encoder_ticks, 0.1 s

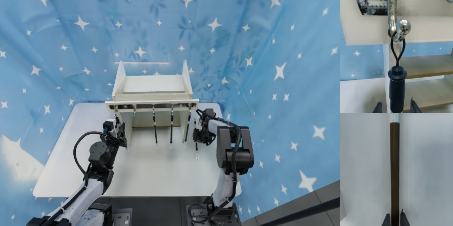R joints -3 108 64 -33 -12 6, 379 -211 15, 25 20 -95, -10 -97 -23, 9. L joints -10 57 18 41 0 0, 342 170 238, 99 -17 2, -17 -99 0, 28. Camera -120 -27 849, 65 -4 -76, -5 -100 1
2017,3277,2780,1677,1913,2120,9,1935,2701,2247,2512,2052,2051,28

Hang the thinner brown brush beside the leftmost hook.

2017,3275,2777,1674,1908,2120,0,1934,2686,2236,2506,2051,2053,28
